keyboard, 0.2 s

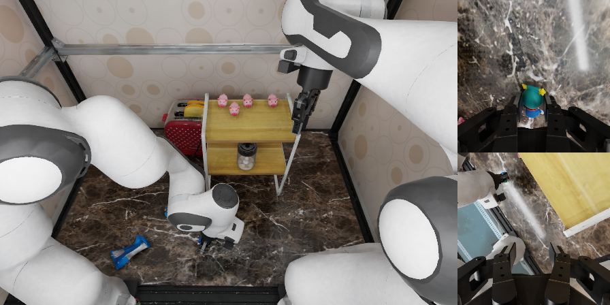R 191 468 486, -11 94 -32, 55 33 77, 44. L -76 861 324, -21 98 3, -32 -5 -95, 26. Camera 892, 0 77 64, 100 0 0

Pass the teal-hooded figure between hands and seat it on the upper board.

R> a29 f5 s16 k7 e14 j2 x1 L> d2 r34 w2 i1 q1 l2 x26
